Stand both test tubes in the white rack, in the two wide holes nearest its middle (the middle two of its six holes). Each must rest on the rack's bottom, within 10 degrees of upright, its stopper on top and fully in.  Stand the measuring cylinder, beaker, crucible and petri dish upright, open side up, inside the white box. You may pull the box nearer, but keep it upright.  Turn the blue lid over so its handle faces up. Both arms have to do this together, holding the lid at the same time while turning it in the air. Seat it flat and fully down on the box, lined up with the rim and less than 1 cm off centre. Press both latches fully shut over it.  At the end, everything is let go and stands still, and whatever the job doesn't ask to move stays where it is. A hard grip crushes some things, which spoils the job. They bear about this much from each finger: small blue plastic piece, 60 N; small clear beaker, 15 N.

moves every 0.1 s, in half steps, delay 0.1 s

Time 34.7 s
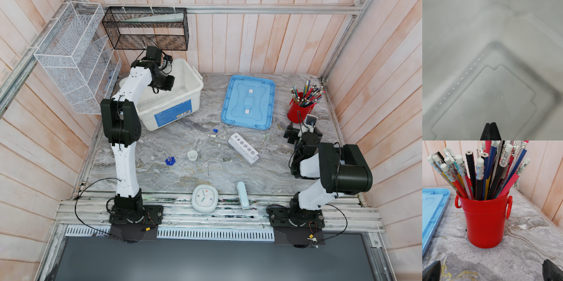C559 R599692384532521593595498468092 L453684438517585550595501468000

L489328483524510495500
L489326475524512495500
L507368442514526499500
L527408412504538504500
L548450393500548508514
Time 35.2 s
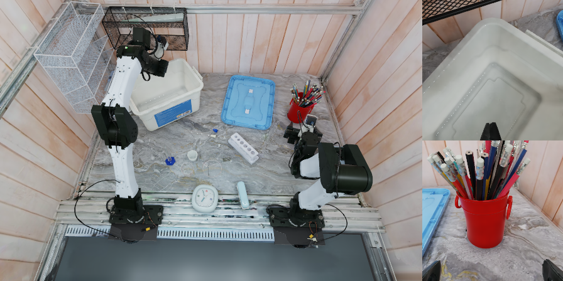C559 R599692384532521593595498468092 L453660436523578558592502460000

L562474391503554510506
L574494388503556510506
L579496394507558510500
L575500396508556508509
L571504396508556508506
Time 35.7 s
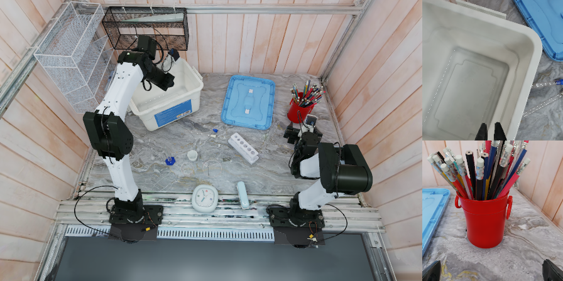C559 R599692384532521593595498468092 L465663413535584542572504431010

L571508394508554506509
L571514394508554506506
L570520392506554506509
L571524394506554506506
L569528396504552504509
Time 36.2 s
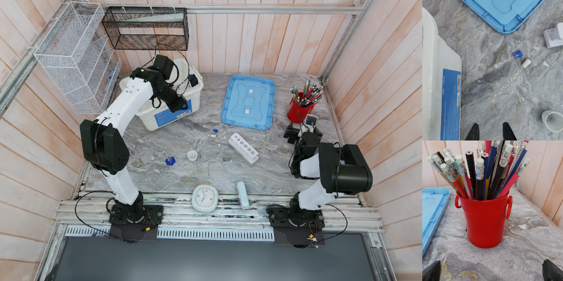C559 R599692384532521593595498468092 L479672390541588526545505411024

L567532394504552504506
L565536396502552504509
L565540398502550504506
L563550403500550504500
L559564405496548504500
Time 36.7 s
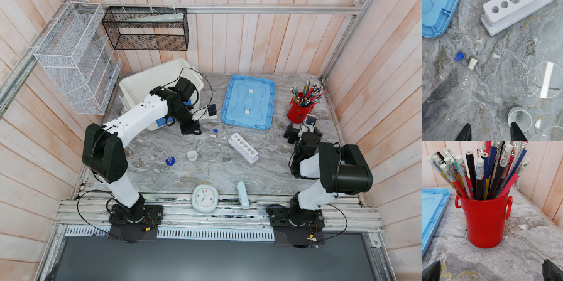C559 R599692384532521593595498468092 L492684371540591509516503401035

L550568421496546504500
L543574434496544504500
L532576460496532502500
L525574477496518500500
L518552491498508498500
